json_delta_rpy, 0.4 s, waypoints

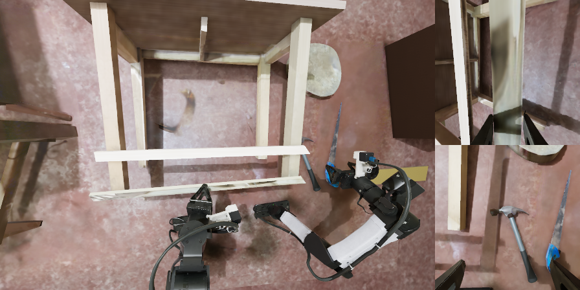R 273 -395 306, 46 -1 -89, -3 -100 0, 92. L 281 140 394, 57 -29 -77, -80 2 -60, 30. Camera 463 147 944, -8 -11 -99, -11 -99 12

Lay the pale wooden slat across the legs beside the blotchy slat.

{"right": {"position": {"x": 0.0, "y": 0.0, "z": 0.3}, "rotation": {"roll": 0.0, "pitch": -0.1, "yaw": 0.0}}, "left": {"position": {"x": 27.7, "y": -22.0, "z": 1.4}, "rotation": {"roll": 0.6, "pitch": -1.3, "yaw": -3.6}, "grip": 0.00}}
